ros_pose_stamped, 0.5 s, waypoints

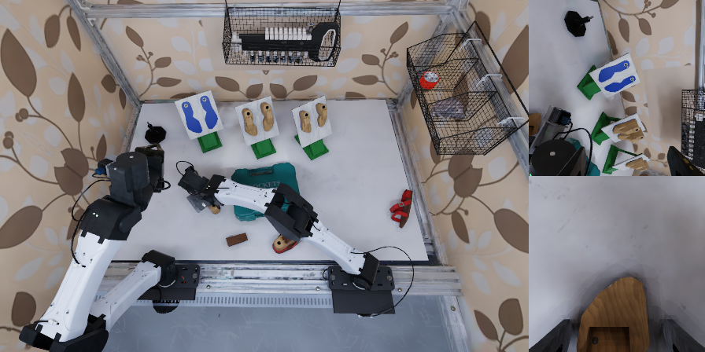R 288 220 15, 37 31 -87, 65 -76 1, 78. L 264 285 322, 88 10 -47, 48 -21 85, 66. Camera -122 -27 947, 47 3 -88, 1 -100 -2
right_pose: {position: {x: 0.2885, y: 0.2200, z: 0.0145}, orientation: {x: -0.907, y: -0.337, z: -0.237, w: 0.083}}
right_gripper: {position: 0.0784}
left_pose: {position: {x: 0.2636, y: 0.2852, z: 0.3221}, orientation: {x: 0.651, y: 0.558, z: 0.426, w: 0.288}}
left_gripper: {position: 0.0662}

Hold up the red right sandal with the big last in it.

right_pose: {position: {x: 0.2606, y: 0.1942, z: 0.0734}, orientation: {x: -0.906, y: -0.343, z: -0.230, w: 0.087}}
right_gripper: {position: 0.0795}
left_pose: {position: {x: 0.2632, y: 0.2853, z: 0.3214}, orientation: {x: 0.650, y: 0.562, z: 0.425, w: 0.285}}
left_gripper: {position: 0.0659}
